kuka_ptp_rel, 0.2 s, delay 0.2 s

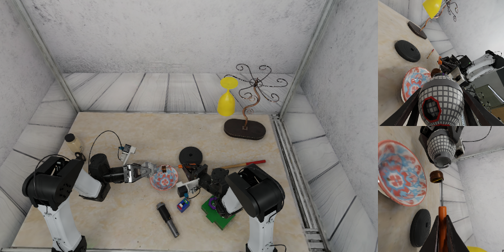R joints 29 109 23 79 -22 -81, 332 -53 110, 63 77 -11, 22 -4 97, 13. L joints -9 111 29 72 70 -46, 310 98 120, 19 -98 -6, -56 -16 81, 64. Camera -131 -80 895, 66 2 -75, 2 -100 -1

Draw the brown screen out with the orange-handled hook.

R: PTP_REL {A1 2.91, A2 -6.16, A3 3.91, A4 -16.04, A5 5.91, A6 -5.20}
R: GRIP(0.0)
L: PTP_REL {A1 -0.87, A2 -4.74, A3 -0.80, A4 -3.92, A5 -0.86, A6 0.17}
L: GRIP(53.7)
